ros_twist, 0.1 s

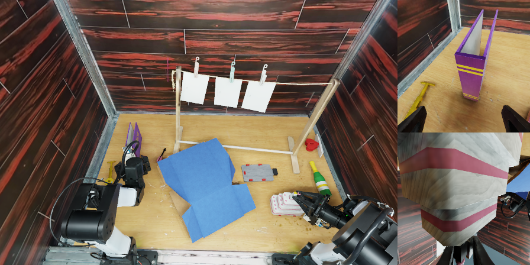R 213 -309 133, 66 70 -25, -73 68 -1, 24. L 376 367 87, 82 41 -41, 42 -91 -7, 91. Camera -101 53 893, 63 2 -78, 3 -100 0

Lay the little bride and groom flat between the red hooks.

right_twist: {linear: {x: -0.002, y: 0.005, z: 0.013}, angular: {x: 0.03, y: 0.03, z: 0.00}}
right_gripper: {position: 0.020}
left_twist: {linear: {x: 0.000, y: 0.000, z: 0.000}, angular: {x: 0.00, y: 0.00, z: 0.00}}
left_gripper: {position: 0.091}
